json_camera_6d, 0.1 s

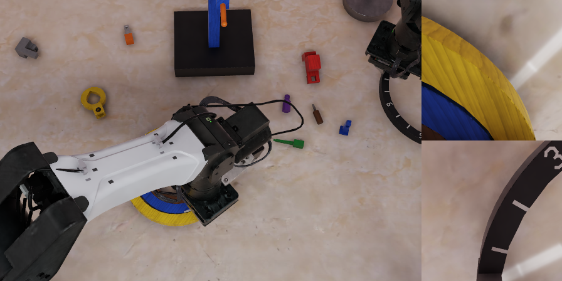R 319 -127 904, 7 26 96, 87 45 -19, 13. L -16 100 838, -3 41 91, 63 72 -30, 48. Camera 845, 0 -39 -92
{"right": {"position": [0.319, -0.127, 0.904], "rotation": [0.484, -0.853, 0.194, 0.872, 0.452, -0.188], "gripper": 0.013}, "left": {"position": [-0.016, 0.100, 0.838], "rotation": [0.778, -0.564, 0.277, 0.627, 0.717, -0.304], "gripper": 0.048}}

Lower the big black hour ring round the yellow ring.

{"right": {"position": [0.318, -0.130, 0.899], "rotation": [0.485, -0.856, 0.177, 0.871, 0.453, -0.191], "gripper": 0.001}, "left": {"position": [0.010, 0.118, 0.813], "rotation": [0.864, -0.461, 0.203, 0.503, 0.799, -0.328], "gripper": 0.037}}
